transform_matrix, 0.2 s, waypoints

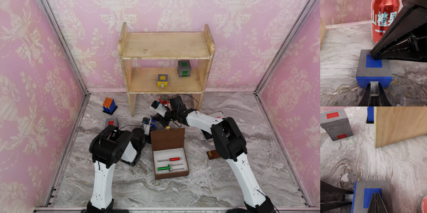R 483 105 52, 27 78 -57, 94 -33 0, 3. L 436 131 26, 88 -33 -33, -34 -94 0, 12. Camera -119 70 883, 64 1 -77, 0 -100 -1
right matrix: 0.191 0.943 0.273 0.483 0.534 -0.333 0.777 0.105 0.823 -0.003 -0.567 0.052; gripper: 0.003
left matrix: 0.316 -0.345 0.884 0.436 -0.112 -0.939 -0.326 0.131 0.942 0.004 -0.335 0.026; gripper: 0.012

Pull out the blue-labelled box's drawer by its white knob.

right matrix: 0.258 0.935 0.244 0.473 0.579 -0.352 0.735 0.095 0.774 -0.048 -0.632 0.025; gripper: 0.002
left matrix: 0.315 -0.352 0.881 0.433 -0.114 -0.936 -0.333 0.132 0.942 0.004 -0.335 0.026; gripper: 0.005
